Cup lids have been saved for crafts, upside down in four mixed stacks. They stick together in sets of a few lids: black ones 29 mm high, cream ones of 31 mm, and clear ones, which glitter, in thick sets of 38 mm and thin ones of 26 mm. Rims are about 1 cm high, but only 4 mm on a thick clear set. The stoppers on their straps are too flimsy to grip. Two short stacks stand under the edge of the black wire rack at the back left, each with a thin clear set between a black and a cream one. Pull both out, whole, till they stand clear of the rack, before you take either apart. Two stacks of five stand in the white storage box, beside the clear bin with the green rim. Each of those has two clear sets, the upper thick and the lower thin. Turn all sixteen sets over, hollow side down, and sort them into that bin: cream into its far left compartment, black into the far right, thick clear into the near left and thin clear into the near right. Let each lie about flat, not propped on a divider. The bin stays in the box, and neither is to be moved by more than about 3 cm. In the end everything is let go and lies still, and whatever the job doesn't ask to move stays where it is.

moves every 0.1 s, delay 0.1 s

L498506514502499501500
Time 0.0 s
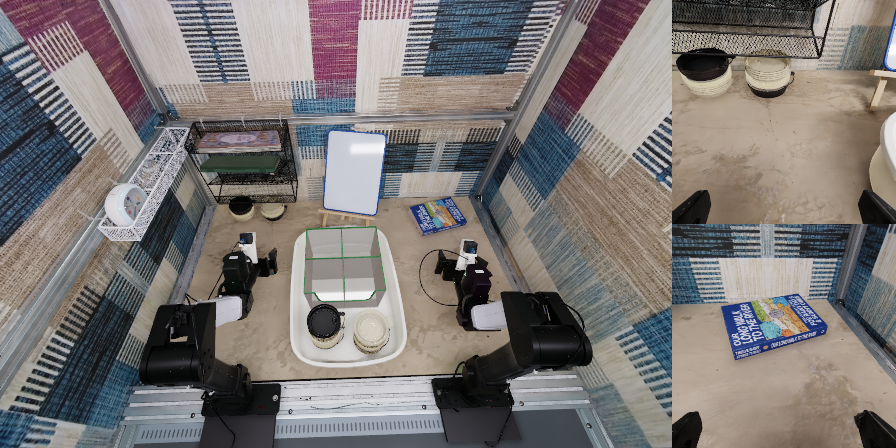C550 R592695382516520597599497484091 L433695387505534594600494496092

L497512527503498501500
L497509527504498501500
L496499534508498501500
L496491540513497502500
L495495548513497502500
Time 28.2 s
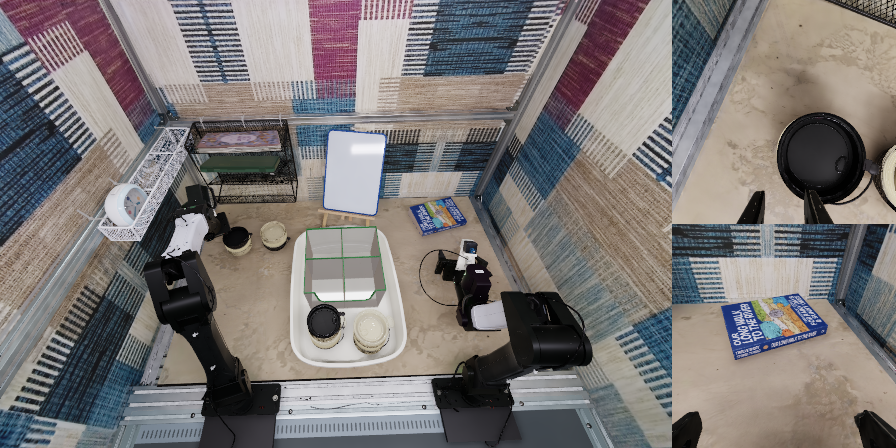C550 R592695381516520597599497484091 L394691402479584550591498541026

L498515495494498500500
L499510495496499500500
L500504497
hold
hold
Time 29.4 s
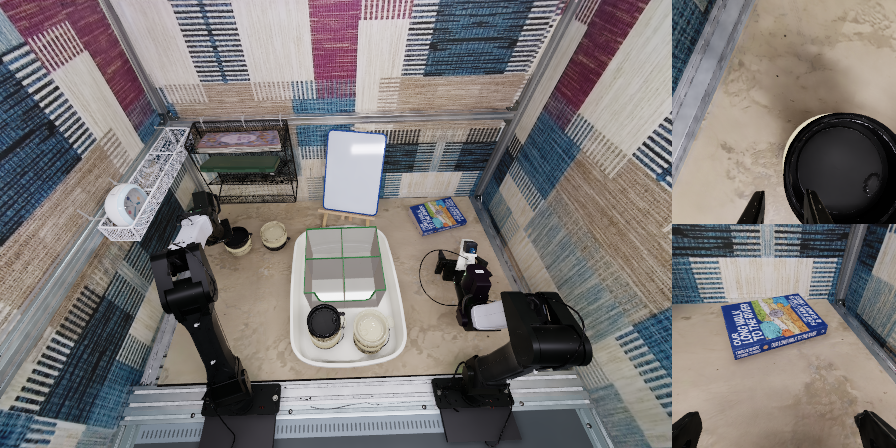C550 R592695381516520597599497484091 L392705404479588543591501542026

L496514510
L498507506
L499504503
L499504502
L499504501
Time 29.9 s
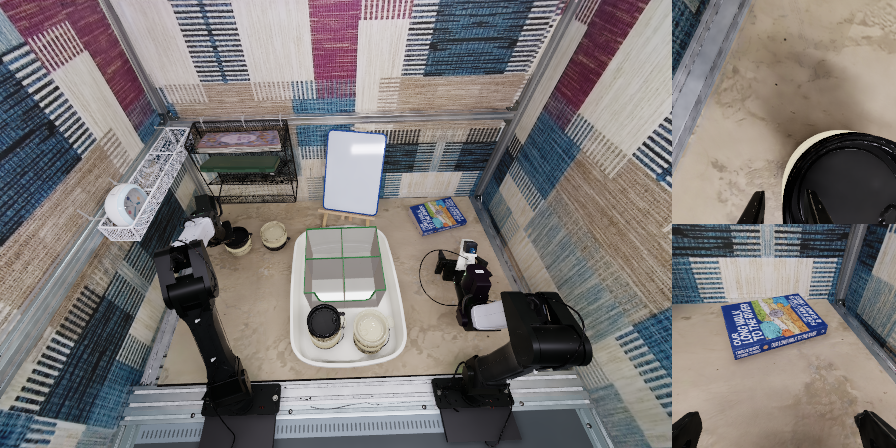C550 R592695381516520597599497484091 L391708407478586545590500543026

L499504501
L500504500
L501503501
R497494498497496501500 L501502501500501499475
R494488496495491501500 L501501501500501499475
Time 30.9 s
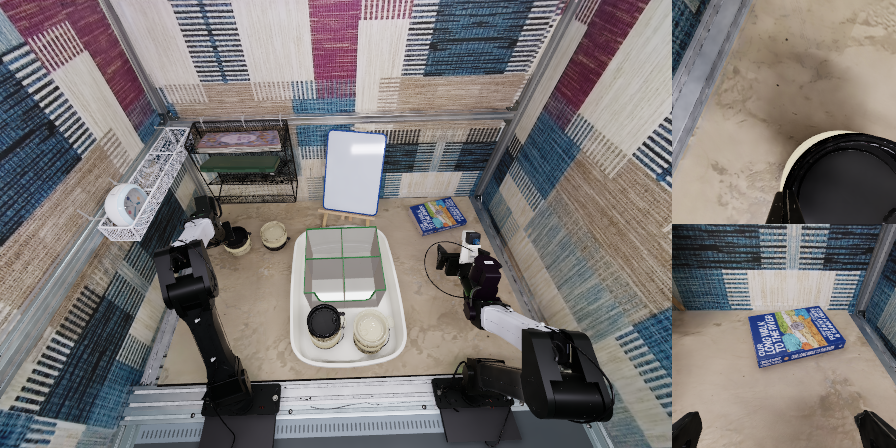C550 R588684381502524597600499498091 L391708407478586546591501542001

R469490493485484501500 L500470502
R466487493486483502500 L511464498504502497500
R464484492486483502500 L521458495508503494500
R465484492487484502500 L534456493513505492500
R466484492489485501500 L543450494518505491500
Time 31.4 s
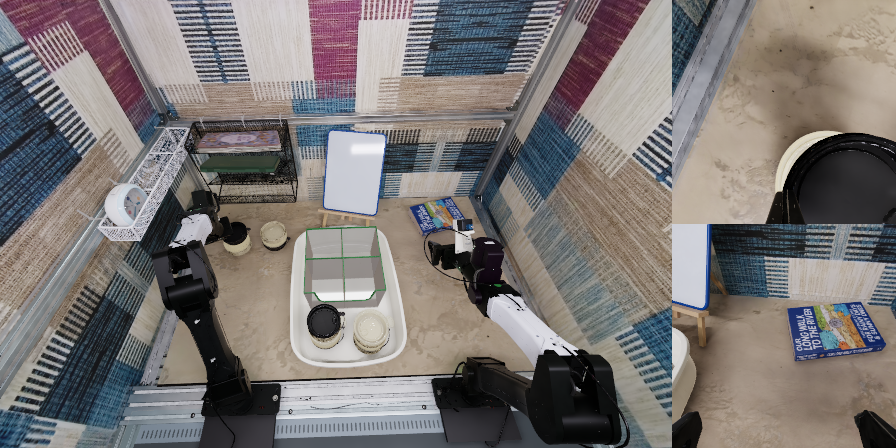C550 R577676380483538591598503518091 L393701406482586548591496541001

R472488492490488501500 L540454498519505491500
R473487492491488501500 L543457503521505491500
R473485494491489501500 L543460504522505490500
R474486495492489501500 L541464503521504490500
R473486495492489501500 L543459504523505490500
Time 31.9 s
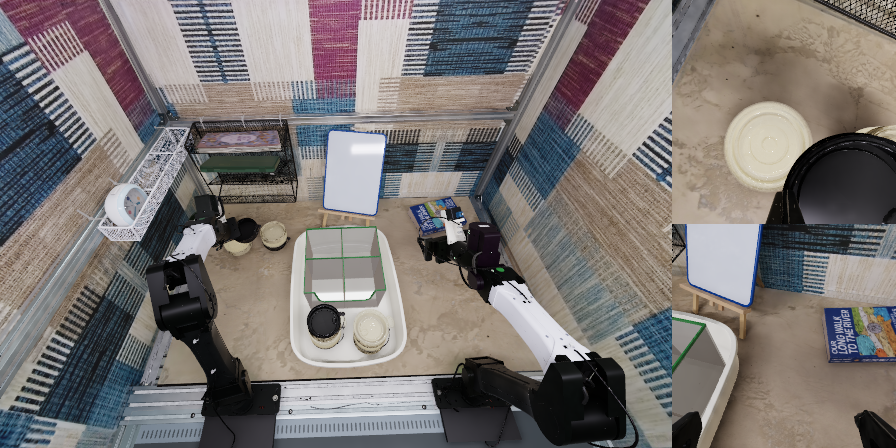C550 R568669379471544585595506529091 L406695403493579561592482534001

R473487495492489501500 L544456505524505490500
R473487495492490501500 L543457504523505490500
R473486496493490501500 L545456504524505490500
R473486495492490501500 L546456504524505490500
R473486495492490501500 L545457502523504490500
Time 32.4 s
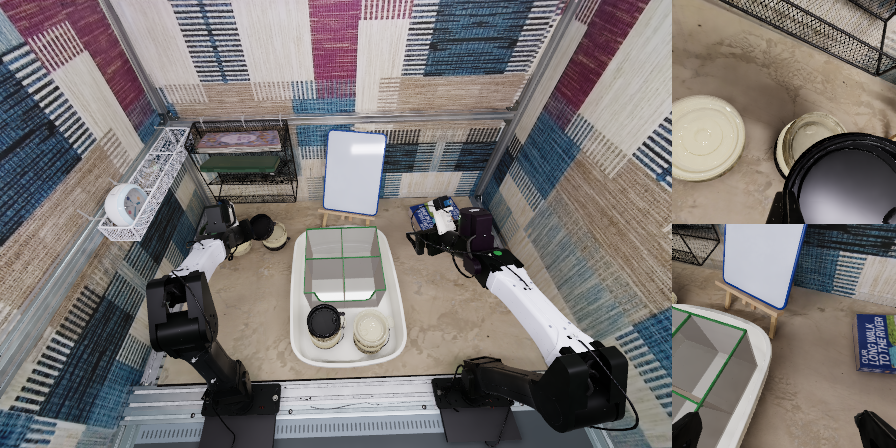C550 R557662379460551577591510541091 L424689401506565576591465522001

R473485495492490501500 L546455502524504490500
R473486494493490501500 L546454502524504489500
R473486494493490502500 L546454501524504489500
R473487494492490502500 L546454500524504489500
R473486495492491502500 L545453499524504489500
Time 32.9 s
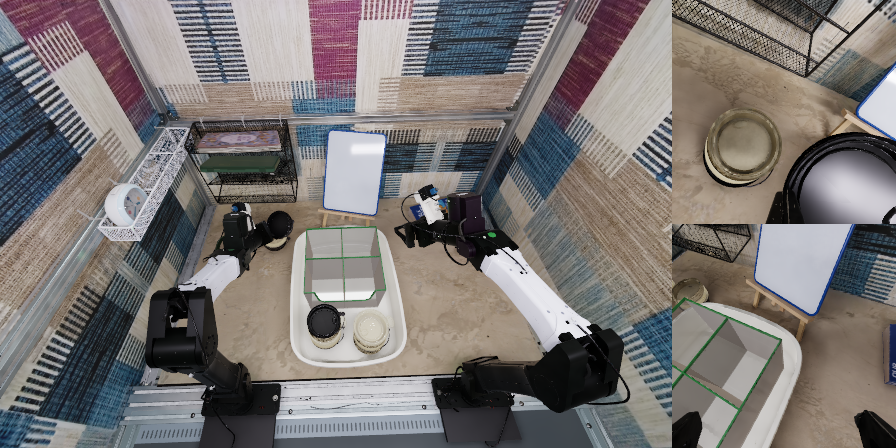C550 R548656380451555568585514550091 L442684400519548586587452508001

R472486495493491502500 L545453498524503489500
R480491494494493501500 L531456500520501491500
R480492494493493501500 L530455500520500491500
R479491495493493502500 L531455498520500491500
R474487496493492502500 L537456496521501490500
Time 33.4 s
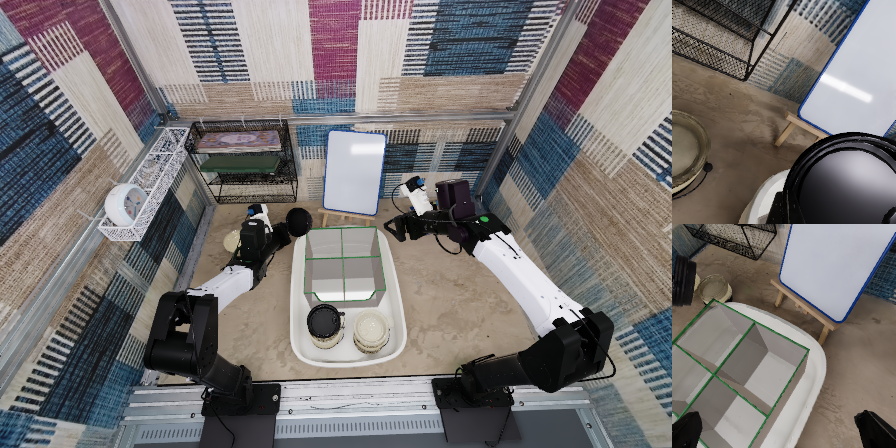C550 R539651380445558560581517557091 L458679400527531591583444495001

R480490494494493502500 L530460496518501491500
R480491494494494502500 L529459496519500490500
R479492494493494502500 L531461496518500490500
R473489495493492502500 L537464495519501490500
R479491495494494502500 L530471496515501491500
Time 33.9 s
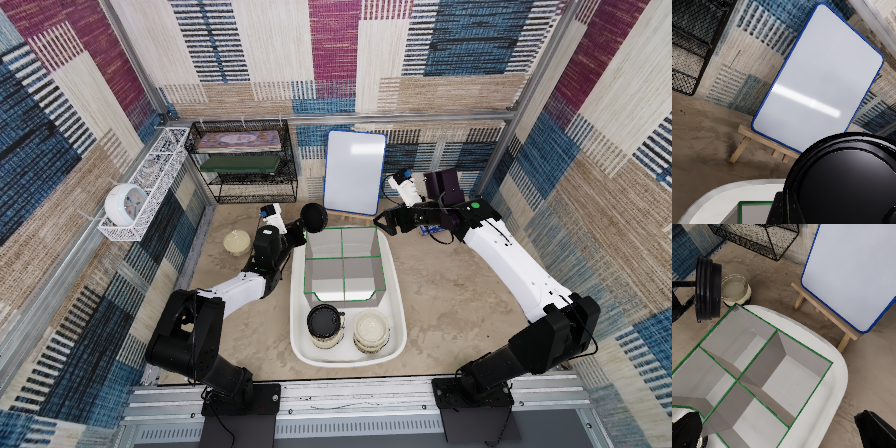C550 R532647381441560554576520561091 L471672398533515593578440482001

R478492495493493502500 L527472496514500491500
R477493495493493501500 L527470495514500490500
R474491496493493502500 L529469495515500490500
R480495494494494501500 L524473495512500492500
R482497493493495501500 L511475498510499493500
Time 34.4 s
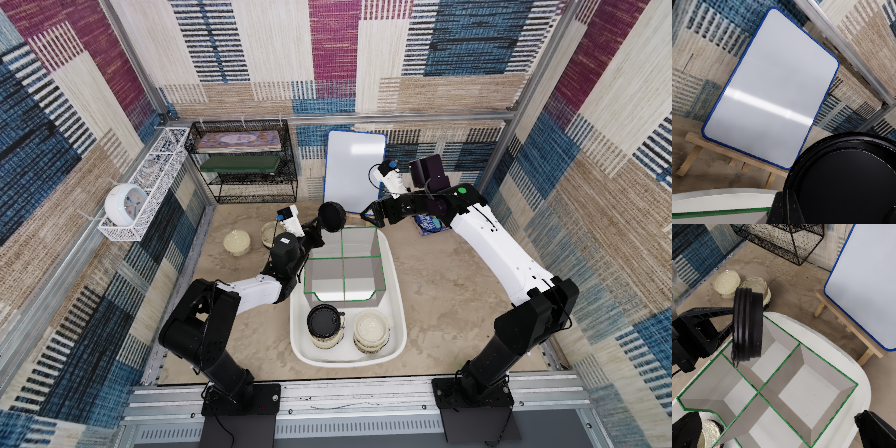C550 R523643382436561547571523566091 L485668397538501593573438471001

R482497495494495501500 L501475500508498494500
R480497496494495501500 L499477501507498495500
R482499496494495501500 L500481500505499496500
R488500495495497501500 L501483500504499496500
R490501495495498501500 L501484500504499496500
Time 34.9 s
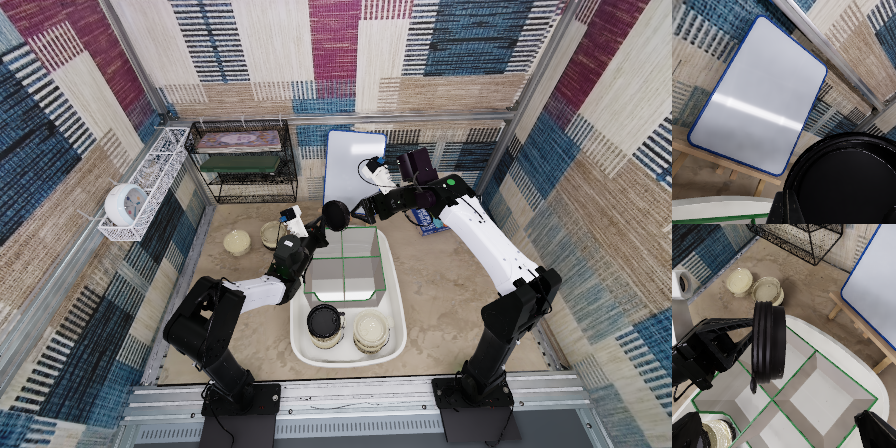C550 R517642383434562542568526569091 L487666396537496593572437469001

R490501495496498501500 L500485500504499497500
R489501497496498501500 L500487501503500497500
R489502498496498501500 L501490500
R489502498497498501500 L501494499
R491501497497498501500 L501497499
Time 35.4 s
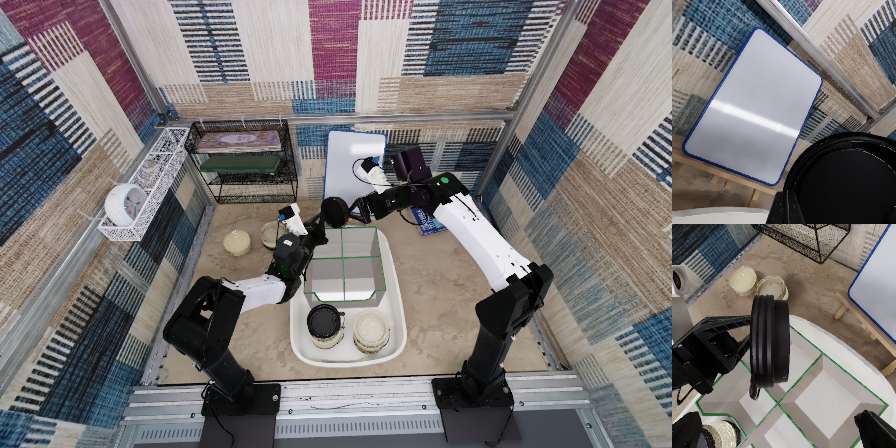C550 R514643383433563539567528569091 L487663397536493593570436468001

R493500496497498501500 L501498499
R495498497 L501498499
R497498496 L500498499
R497499496 L500498499
R497500495 L500498499
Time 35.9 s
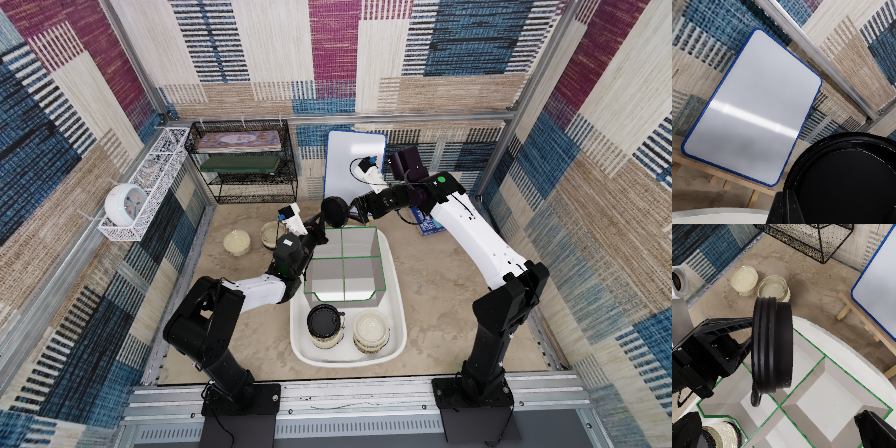C550 R513643383433563539566528569091 L487663397536493593570436468001

R497500496
R498500497
R498500498
R499500500
hold
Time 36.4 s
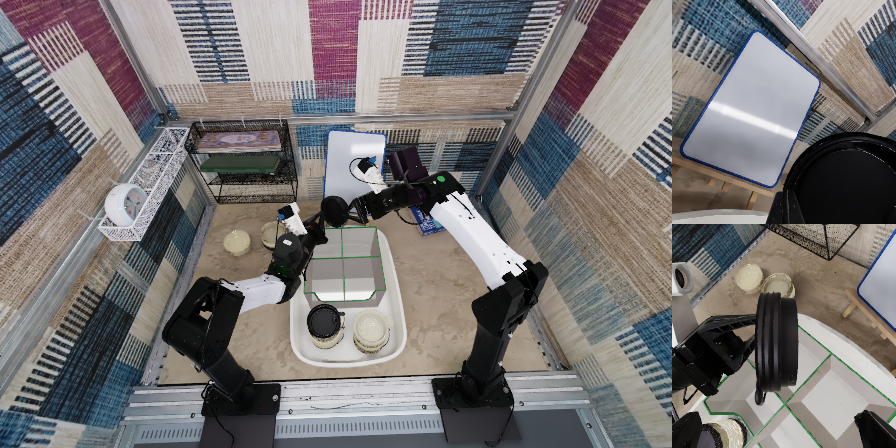C550 R512643382432564536565530569091 L486662397536492593570436468001

L500502500
L500502500
hold
R494504504502501500500
R488508508502501499500
R483512512503501498500
R484516515503502497500
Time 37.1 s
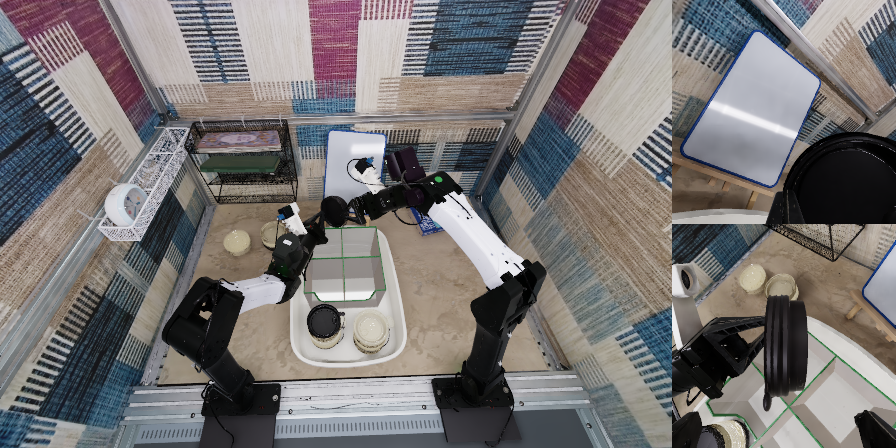C550 R510643382431564535564530570091 L486662397536492593570436468001

R487512517504504498500
R492503515506504499500
R493499514506504500500
R494500514506503499500
R494503514505503499500
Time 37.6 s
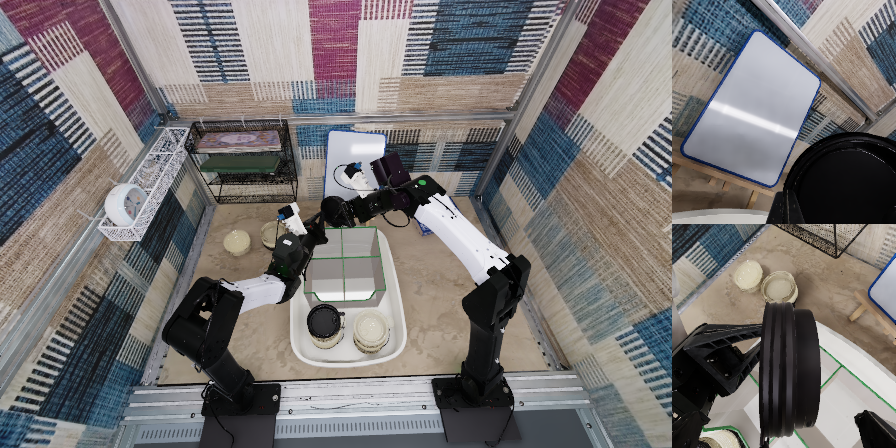C550 R505648384433565536565529570091 L486662397536492593570436468001

R494503513504503499500
R494502512504503499500
R495500511505503500500
R497498510505503500500
R499497509504503500500
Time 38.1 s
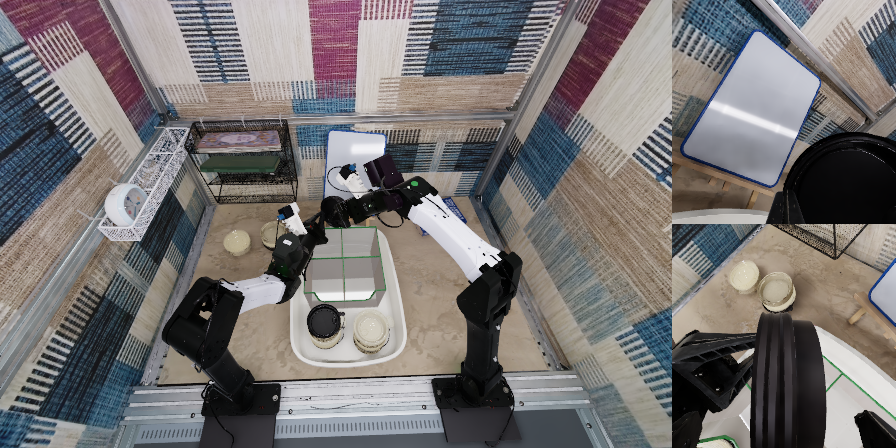C550 R502651386434565537566527570091 L486662397536492593570436468001

R501499508503503500500
R501499508503503500500
R501499507503502499500
R501499507503502499500
R501499506503502499500
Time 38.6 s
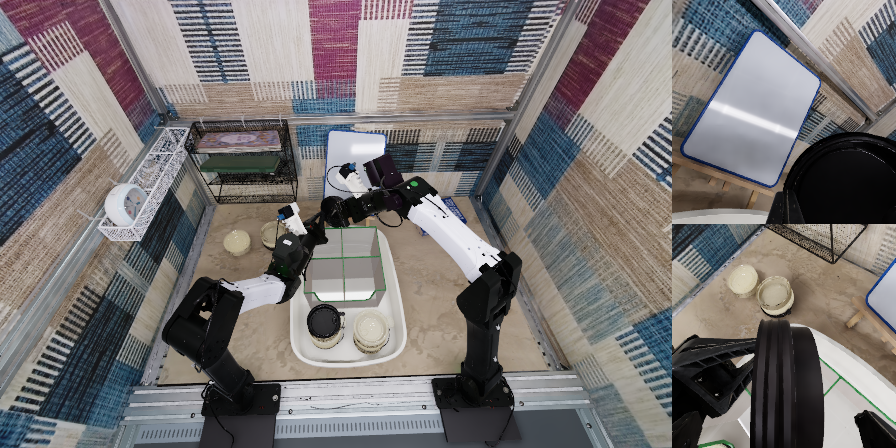C550 R502650387434565539567526570091 L486662397536492593570436468001

R501498504
R500498503
hold
hold
hold
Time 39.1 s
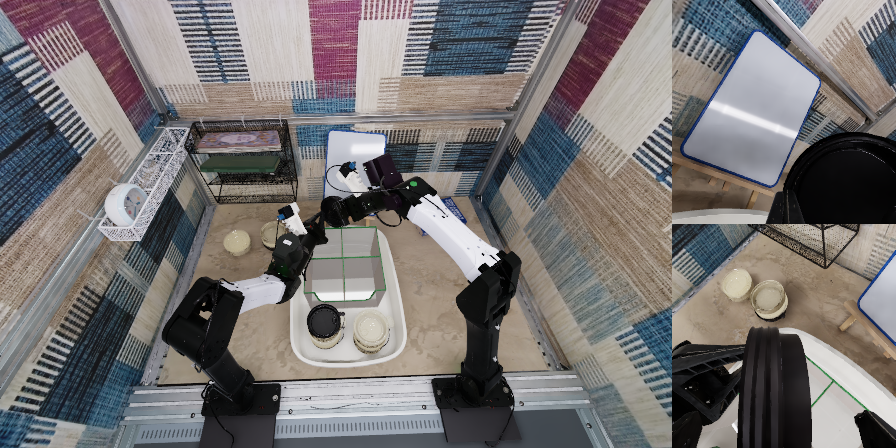C550 R502650389436564541568524569091 L486662397536492593570436468001

hold
R500500499499499500460
R500500499499499500460
R500500499499500500460
R501501498499499500461
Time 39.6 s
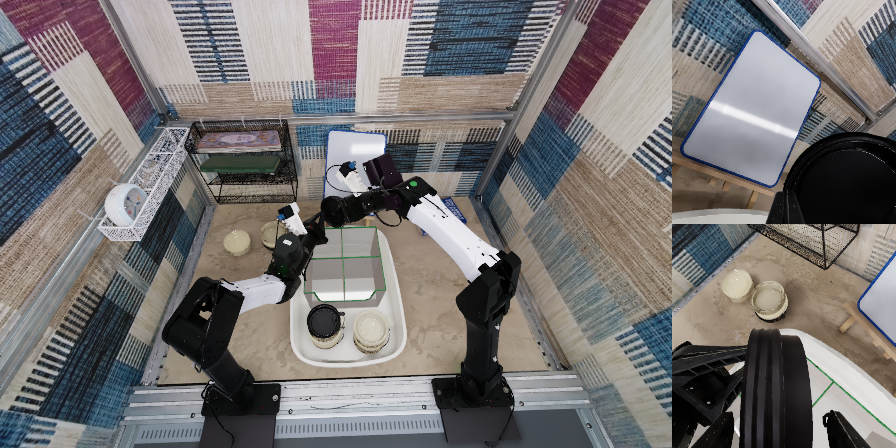C550 R502650389435564542568524569044 L486662397536492593570436468001

R501502498499499500470
R500502498499499500487
R500502498499499500488
R500502498499499500488
R500502498 L500501500500500500520
R500501498 L500501500500500500520
R500502498 L500501500500500500515
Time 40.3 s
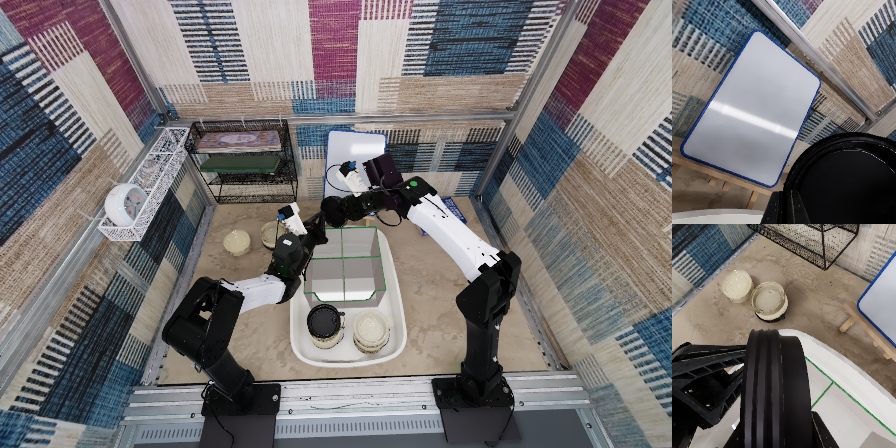C550 R502650389435564541568524569026 L486662397536492593570436468012

hold
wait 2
R502502502 L496500493
R504502503 L491499486
R506503506 L485497475
R509505510 L481492469
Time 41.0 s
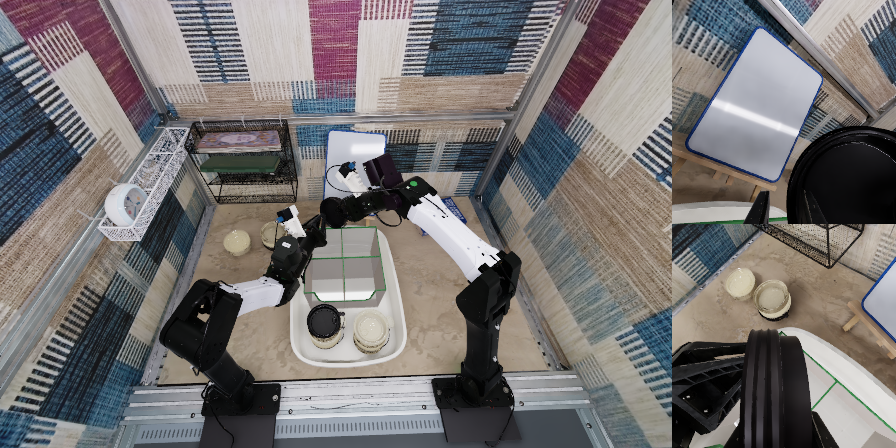C550 R501650388434564540567525570026 L484663393536493593570436468020

R515505511504498494490 L483493462496501506505
R519504510508494489490 L486499460489503513505
R518503506511491484490 L490507458483504519500
R516500504514489482490 L494519456479505523500
R513500503512492485490 L499532470480504520500
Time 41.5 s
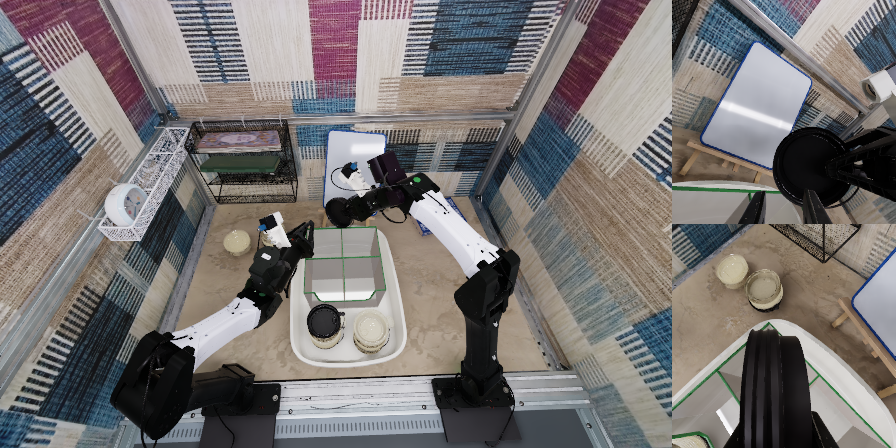C550 R506652390437568539562513577026 L477654376538499593574441469025

R514503502512493484490 L500537470478504521500
R513506502512493482490 L498532468478503522500
R511503503510495485490 L498520472483502518500
R511503504511494483490 L494513468485502518500
R510504502512493481490 L492518465482501521500
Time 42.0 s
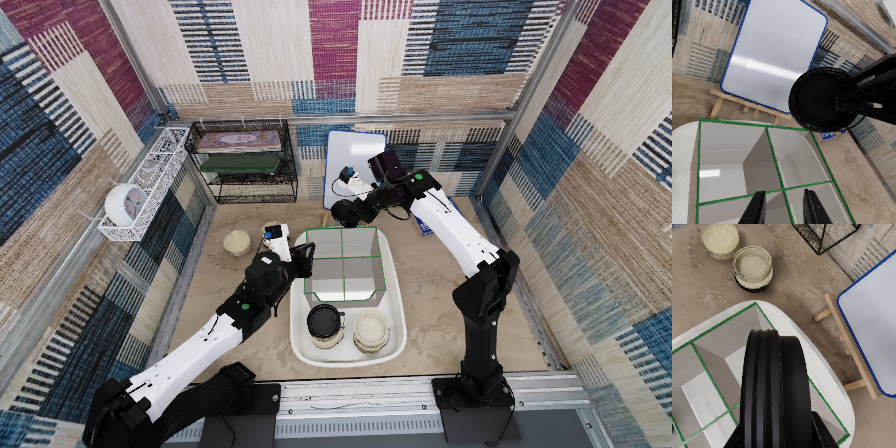C550 R510653390444573540555496583026 L478660365541524588583450475025

R508504501509494484490 L492519472485501518500
R508506500509494482490 L491517467484501519500
R510506500510493480490 L489520463483500521500
R509505501509495484490 L490516471486500518500
R509506500508494482490 L488516468486500518500
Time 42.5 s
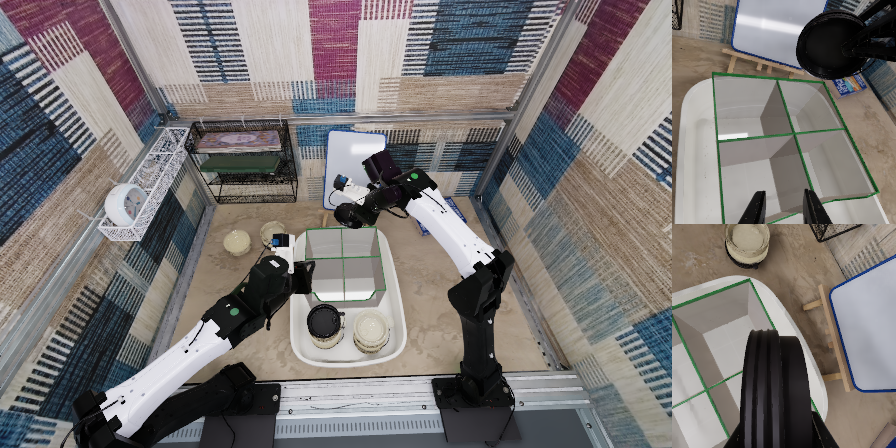C550 R512656389453578542543479588026 L479663352540546579590463477025

R510507501509493480490 L484519466484498520500
R510510500509492476490 L487521458481500522500
R510513498509491475490 L486522457481499524500
R510509499507494480490 L483521471485497520500
R511510501507494481490 L481524475486496519500
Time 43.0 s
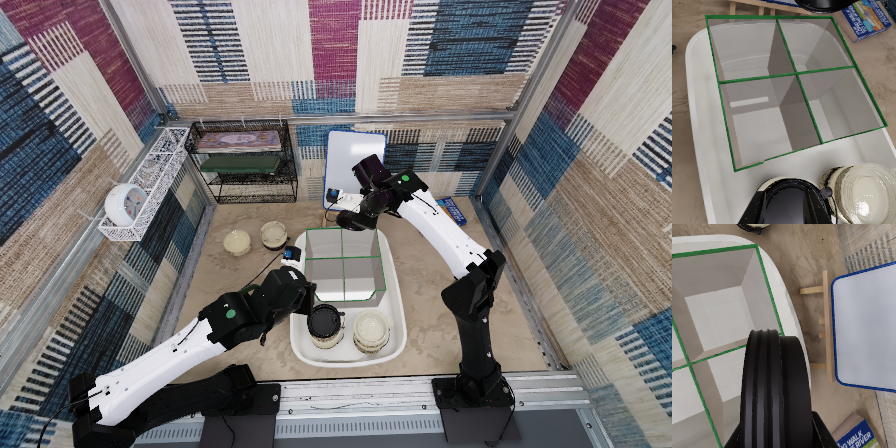C550 R513660387466584543523463590026 L479668336532569565595480475025

R511509502507495482490 L481521478488496518500
R510510502506495483490 L485518478489497517500
R508510501504497486490 L487513484492497513500
R507513501504497487490 L487512491494496511500
R507514502503498488490 L488511495495497509500
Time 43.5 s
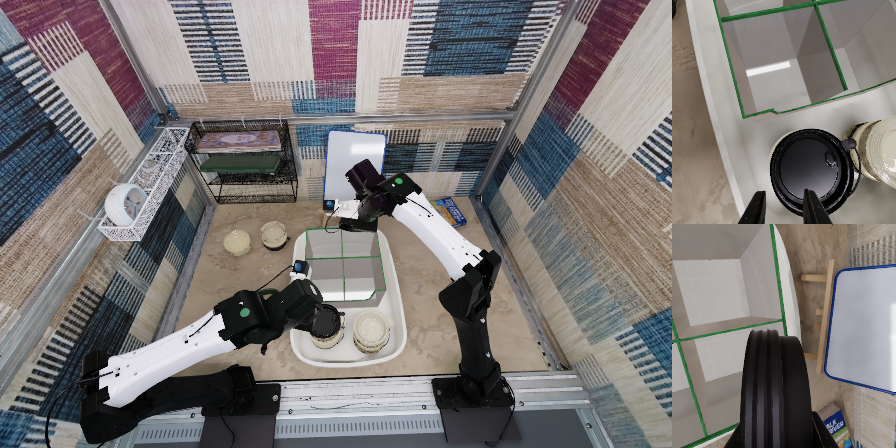C550 R515662387475585546510455589026 L476675329519581555597492478025

R506514502503498489490 L491511496496498508500
R505507503505499492490 L493511496497498507500
R504507503505499492490 L493511496496499507500
R504504503505499493490 L493513495496499508500
R503498504506499494490 L492515495495499508500
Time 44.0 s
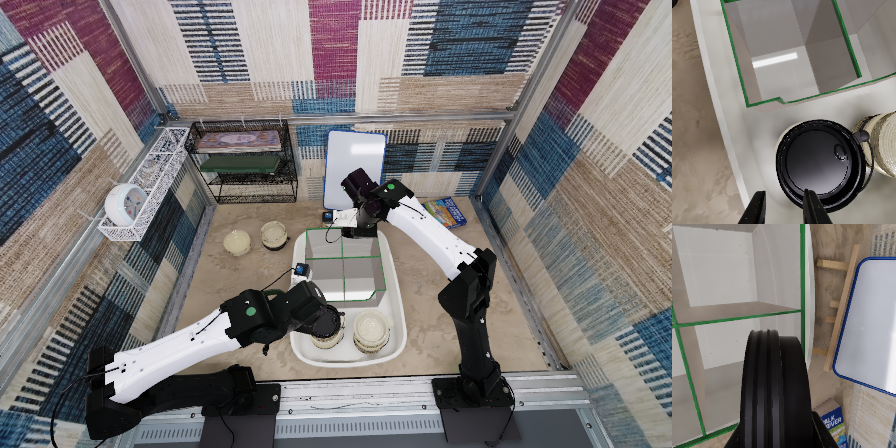C550 R516668386482588544502456590026 L476677328516583553597495478025

R503498504506500495490 L492514495496499508500
R504497504506501496490 L492512495496499507500
R503496503505501497490 L492510496497499506500
R503492504505501498490 L492508496497499505500
R503490504505501499490 L493508496497499505500
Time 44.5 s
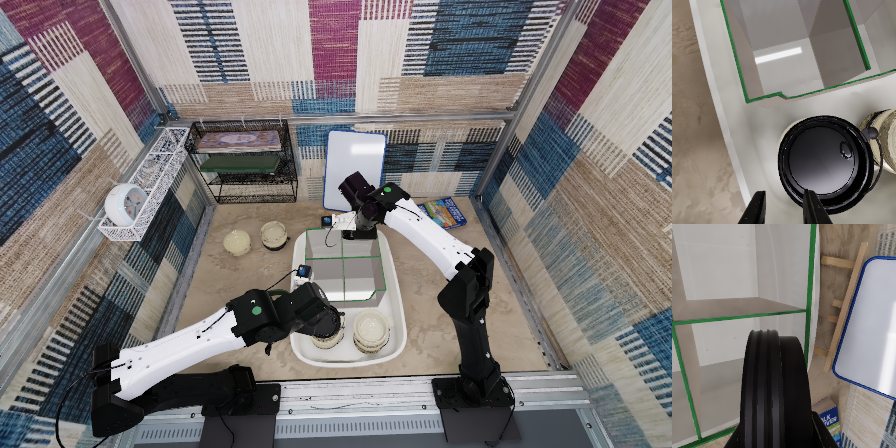C550 R516670386484588545498454589026 L475679327514585551598498478025

R503490503505502499490 L493507496497499505500
R503490503504502499490 L493507496497499505500
R502491501503501500490 L494506497498499504500
R502492500 L495504498499499503500
R501493500 L497502499
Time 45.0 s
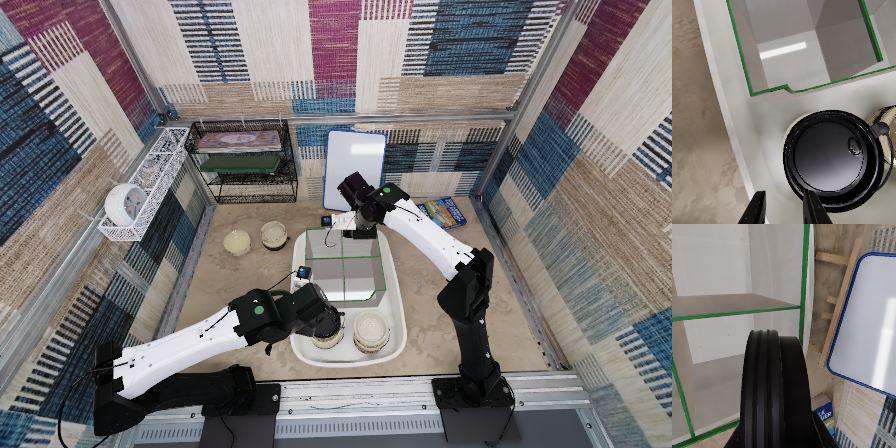C550 R517670387486587547498452588026 L474680327510586550598500479025

R501493500
R500496500
hold
hold
hold
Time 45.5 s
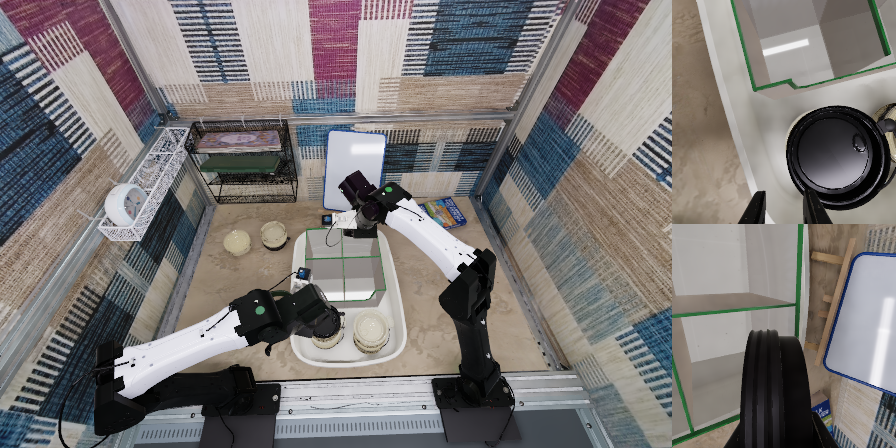C550 R517668387486586548498451587026 L474680326509587549598501479025

R500513503498500501490 L501505503
R499528505496500501490 L502510506
R500542506494499502490 L503515508
R500552507493499502490 L505515510
R500543508494499503490 L506511511
R497539509495499504490 L507511511502501498500
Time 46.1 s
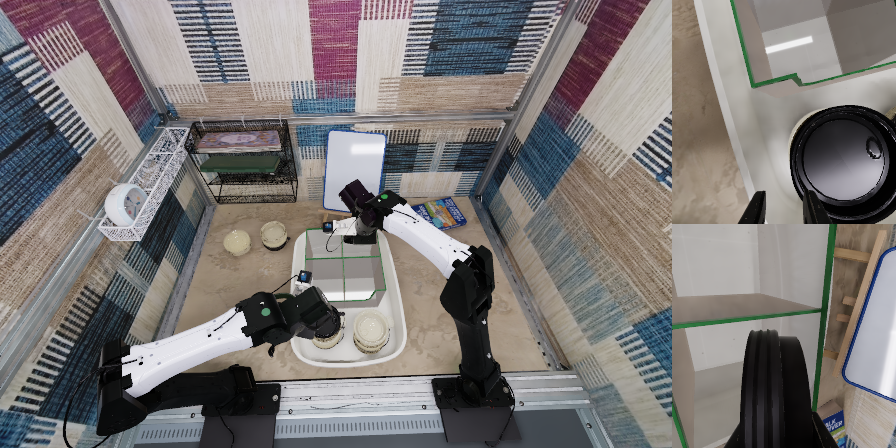C550 R518681388487589544498456590026 L473686327507587549598503480025

R495541510494498504490 L508512510502502497500
R496543507493498503490 L507511509501502498500
R498549506492498502490 L507509508501502497500
R498552504491499500490 L508506508501502497500
R498552503491499500490 L507507506500502497500
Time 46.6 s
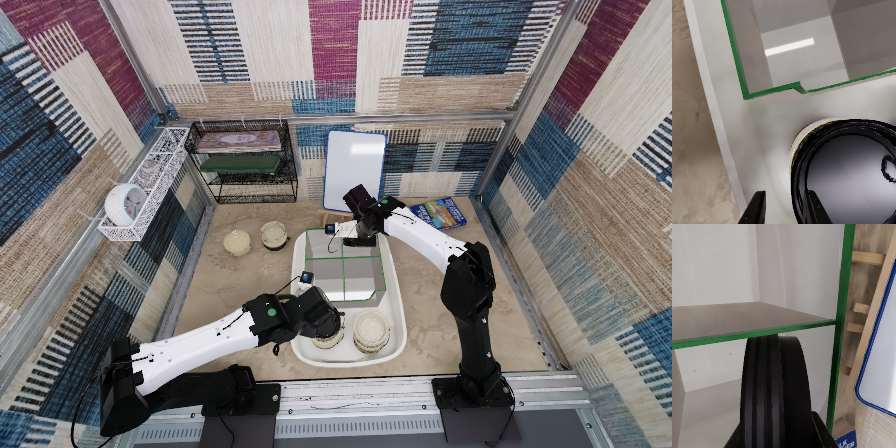C550 R517687391482588543500456590026 L474691330507587550598504480025

R498548502491499500490 L506506505500502497500
R499541501492499500490 L506504504500502498500
R499537500492498500490 L505503503
R500536499492498500490 L505503503
R500537497492498499490 L505503503
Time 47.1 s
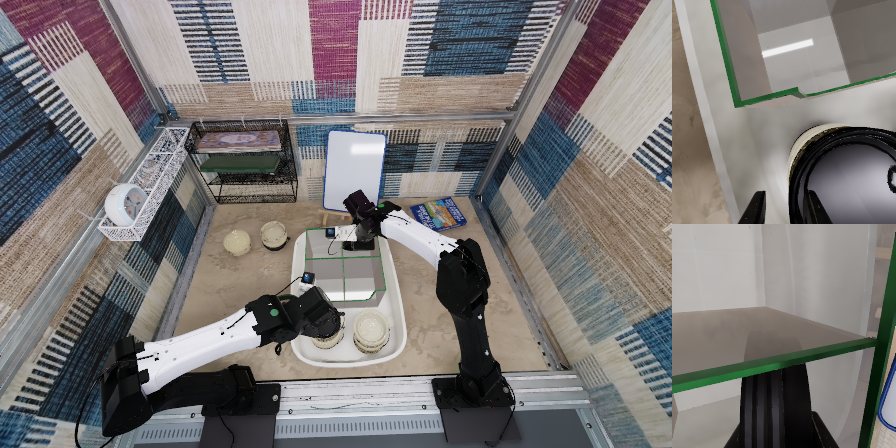C550 R517695393481590540500459591026 L474693331507586550598503480025

R500537497492499499490 L504503503
R500537498492499499490 L504503503
R500537498492499499490 L504503503
R500535498493499500490 L504502502
R500532498494499500490 L504501502
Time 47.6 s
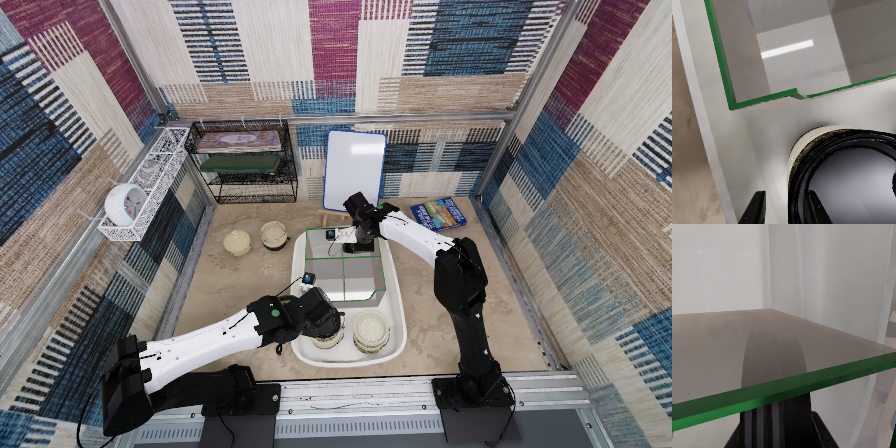C550 R517698393481591538500462592026 L475694331507586550598503480025

R500529498494499500490 L503501502
R500526498494499499490 L503501501
R500526498494499499490 L503501501
R500525498494499499490 L503500501
R500522497495499500490 L502500501
